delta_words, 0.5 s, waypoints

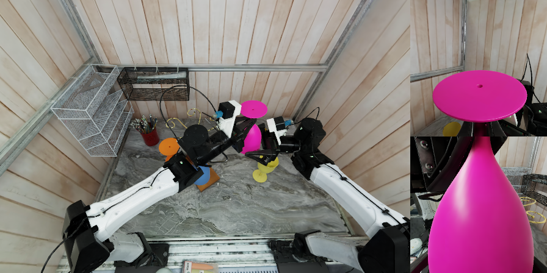R 145 444 337, -100 0 5, 5 2 100, 92. L 134 338 340, 82 -24 53, 53 -8 -85, 14. Camera 801, 0 77 63, 100 0 0

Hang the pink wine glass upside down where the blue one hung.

R right 30 down 25 away 8 cw 5 open 1 L left 55 up 39 away 7 ccw 1 tipleft 1 close 7
